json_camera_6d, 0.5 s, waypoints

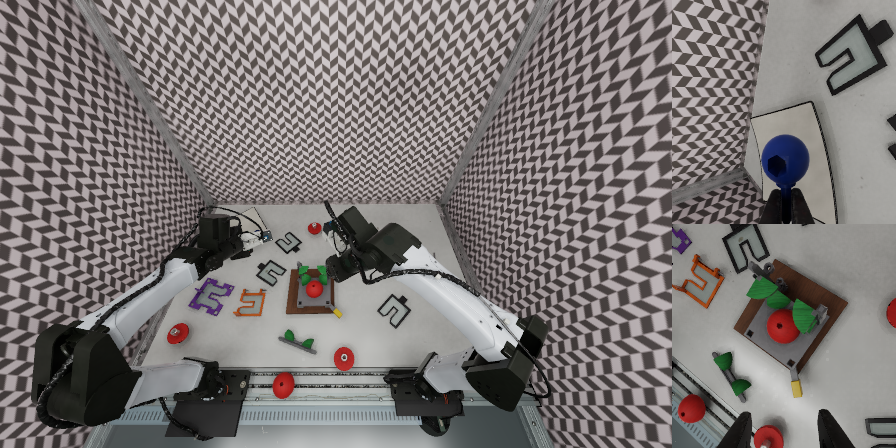R -1 123 605, -40 37 84, 80 -29 52, 38. L -295 42 751, 11 -20 97, 23 96 17, 5. Camera 799, -1 -63 -77
{"right": {"position": [-0.001, 0.123, 0.605], "rotation": [-0.438, -0.881, 0.179, 0.803, -0.294, 0.519], "gripper": 0.038}, "left": {"position": [-0.295, 0.042, 0.751], "rotation": [0.968, -0.203, -0.149, 0.227, 0.959, 0.167], "gripper": 0.005}}

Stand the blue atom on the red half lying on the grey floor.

{"right": {"position": [-0.007, 0.080, 0.598], "rotation": [-0.505, -0.861, 0.059, 0.615, -0.311, 0.724], "gripper": 0.038}, "left": {"position": [-0.217, 0.017, 0.699], "rotation": [0.884, -0.210, -0.417, 0.391, 0.821, 0.415], "gripper": 0.000}}
